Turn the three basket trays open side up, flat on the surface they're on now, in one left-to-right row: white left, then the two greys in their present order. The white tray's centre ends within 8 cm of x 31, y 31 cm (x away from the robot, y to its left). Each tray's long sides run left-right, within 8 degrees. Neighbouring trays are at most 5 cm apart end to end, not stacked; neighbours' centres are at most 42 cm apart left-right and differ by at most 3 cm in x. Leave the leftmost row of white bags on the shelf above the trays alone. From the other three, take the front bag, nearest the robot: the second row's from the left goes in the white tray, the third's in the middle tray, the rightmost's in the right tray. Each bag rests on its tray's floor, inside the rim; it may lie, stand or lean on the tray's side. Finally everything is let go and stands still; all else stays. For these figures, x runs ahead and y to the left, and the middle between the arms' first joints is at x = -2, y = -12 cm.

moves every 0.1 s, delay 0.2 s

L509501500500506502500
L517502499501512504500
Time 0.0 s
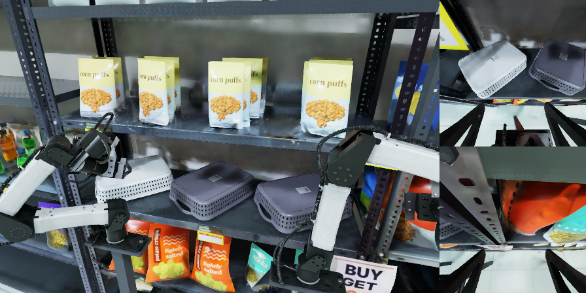C524 R632614398527557578596494472094 L404616461519557580598498479094

L531503498503523511500
L543503498506532515500
L557501496510542519500
L567499494513549522500
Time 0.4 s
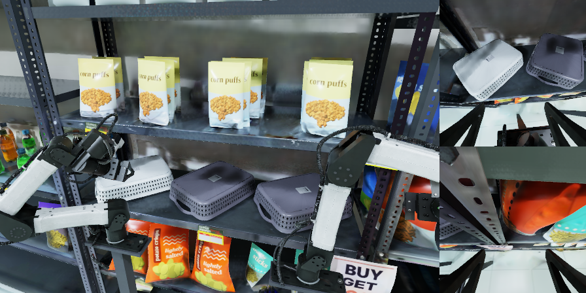C524 R632614398527557578596494472094 L408617461524559577594504467094

L579500494515551524500
L588501494516552524500
L593504496517546522500
L592504499518538518500
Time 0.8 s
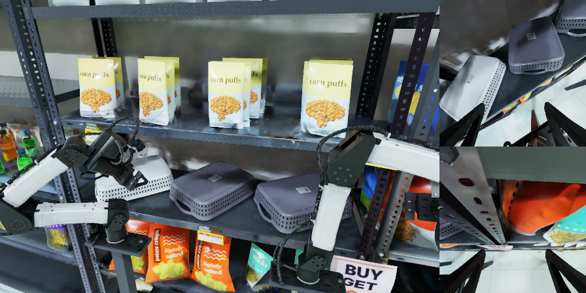C524 R632614398527557578596494472094 L432620460545563563558533426094

L594500501518533512500
L596496501518530507500
L596494503519526503500
L596494502520525500500
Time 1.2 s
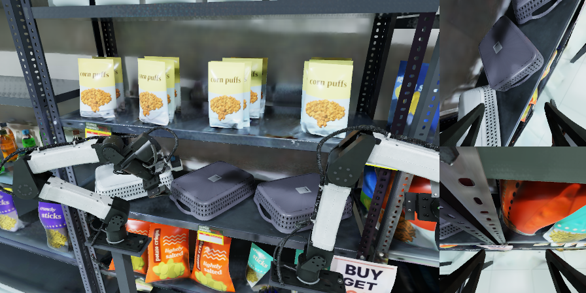C524 R632614398527557578596494472094 L456626460547569555521552417094

L596494502522524498500
L596492503523523496500
L597489504525523493500
L599486505526522491500
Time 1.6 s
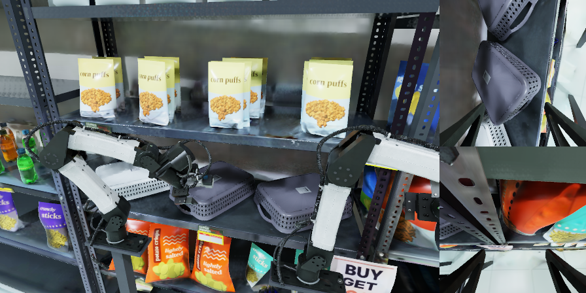C524 R632614398527557578596494472094 L483635459550569552490564424094

L600486505528522490500
L599487504529522490500
L595489503530521489500
L591490502530520488500
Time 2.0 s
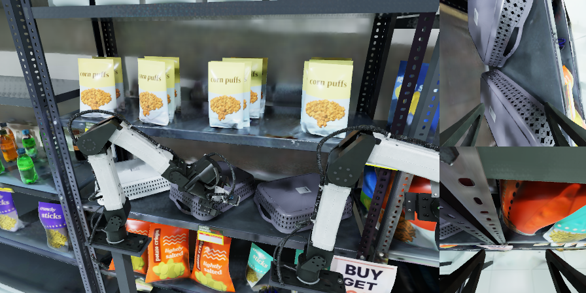C524 R632614398527557578596494472094 L509643459559562552469576443094

L581490502528518487500
L572489501526516487500
L552482501520511488500
L537478499514508489500
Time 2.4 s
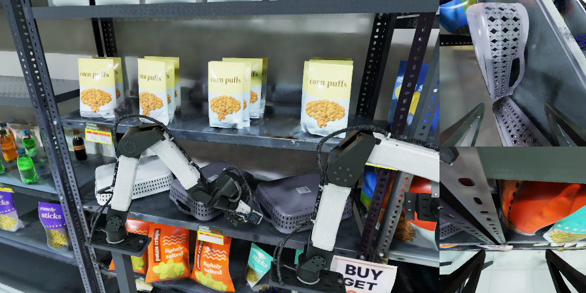C524 R632614398527557578596494472094 L532652458570550552459587471094

L524475498509505489500
L519477498505503490500
L516482498503502492500
L514485498502502493500
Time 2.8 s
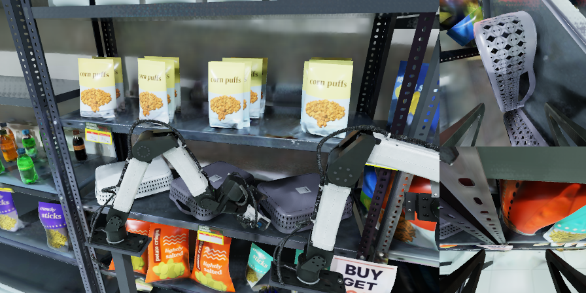C524 R632614398527557578596494472094 L540652457575541552461591485094

L513486498502501494500
L513487498501501494500
L511489498501501495500
L506492499500501496500
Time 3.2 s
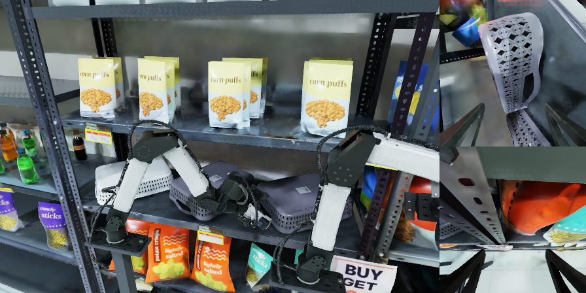C524 R632614398527557578596494472094 L541650457577538551463592487094

L503497500
hold
hold
hold
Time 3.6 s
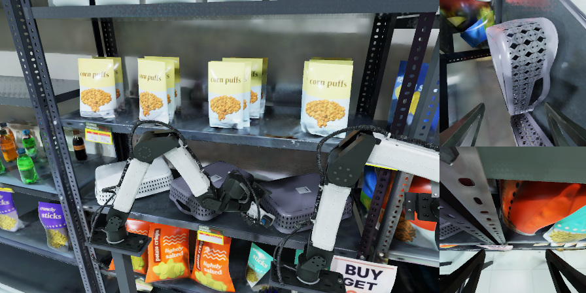C524 R632614398527557578596494472094 L543647457579534551467594488094

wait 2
L501501502
L503502503500499500500
L506503505
L509505508500498500500
L510505510
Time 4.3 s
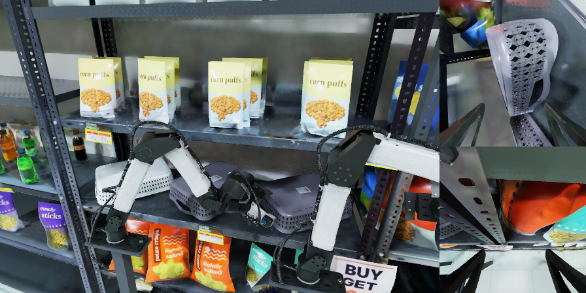C524 R632614398527557578596494472094 L544648457579534551467594488094

L510505512
L508504513
L508504512501498500500
L508505510
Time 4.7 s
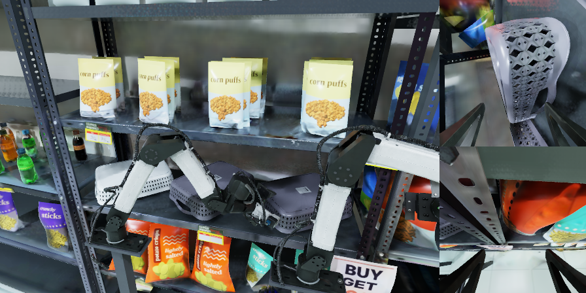C524 R632614398527557578596494472094 L548649459579533552468594487094

L508505509
L508504510
L509503511
L509504511
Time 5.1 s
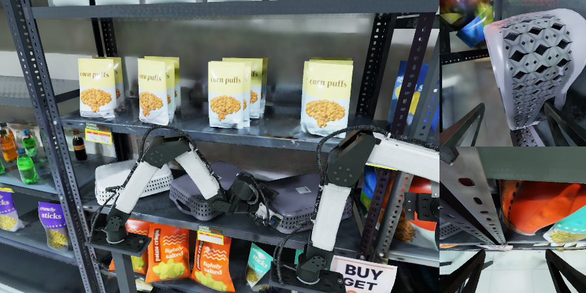C524 R632614398527557578596494472094 L551650461578533553469594488094

L508506510500500500500
L506506508
L504505507501500499500
L501504505501500498482
